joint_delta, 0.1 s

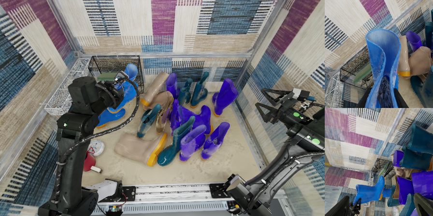R joints -54 59 91 -48 -80 55, 235 -333 490, 89 44 -7, 9 -32 -94, 91. L joints -12 70 108 -52 3 37, 319 230 494, 93 -26 -26, -36 -74 -56, 28. Camera -116 62 876, 63 -2 -77, -3 -100 0

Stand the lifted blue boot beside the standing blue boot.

R501510475464524511501 L631471474592707514472
